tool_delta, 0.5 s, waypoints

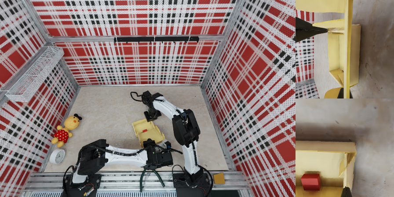R 25 800 472, -3 100 6, 93 1 37, 0. L 5 780 316, -6 52 85, 18 84 -50, 2. Camera 875, -1 77 64, 100 1 0

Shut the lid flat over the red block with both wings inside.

R506504504500500500550 L500500500500500500498
